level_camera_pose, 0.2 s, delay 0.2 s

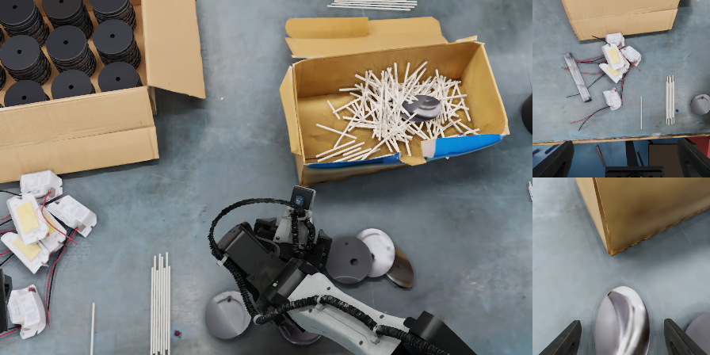R 49 1046 280, 21 70 68, 96 -3 -28, 73. L -347 760 135, -1 90 44, 100 -2 5, 94. Camera 1071, 0 94 33, 100 0 0
R512762320521570568596497472073 L413690284499590544600498505094

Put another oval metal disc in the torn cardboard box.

R513764320521570568596498472072
